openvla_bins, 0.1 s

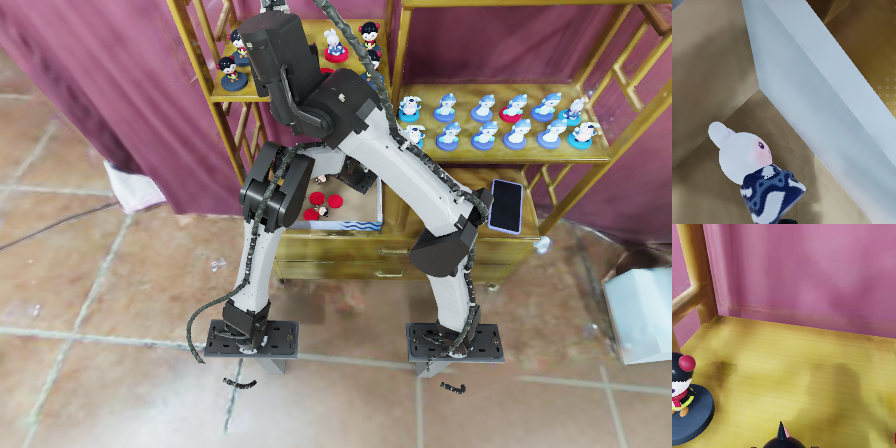R -88 -288 582, -17 -72 67, 98 -18 5, 23. L 86 -116 1029, 40 18 90, 73 53 -43, 0. Camera 839, -2 -52 -85

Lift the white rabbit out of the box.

129 128 128 129 128 129 54 128 128 127 128 128 128 0
